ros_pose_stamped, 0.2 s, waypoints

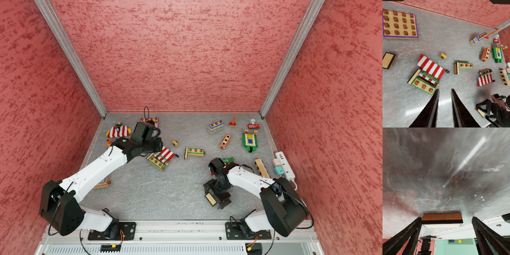R 132 -156 16, -21 27 -94, -81 -58 2, 90. L 342 108 190, 56 -32 -77, -10 -94 31, 22. Camera -122 -36 893, 63 -1 -77, -1 -100 1
right_pose: {position: {x: 0.1320, y: -0.1562, z: 0.0164}, orientation: {x: -0.875, y: 0.452, z: 0.159, w: 0.071}}
right_gripper: {position: 0.0900}
left_pose: {position: {x: 0.3417, y: 0.1079, z: 0.1902}, orientation: {x: 0.939, y: -0.001, z: 0.299, w: 0.168}}
left_gripper: {position: 0.0222}

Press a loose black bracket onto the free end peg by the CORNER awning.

right_pose: {position: {x: 0.1370, y: -0.1524, z: 0.0157}, orientation: {x: -0.875, y: 0.453, z: 0.150, w: 0.081}}
right_gripper: {position: 0.0910}
left_pose: {position: {x: 0.3418, y: 0.1078, z: 0.1903}, orientation: {x: 0.940, y: 0.000, z: 0.298, w: 0.168}}
left_gripper: {position: 0.0224}
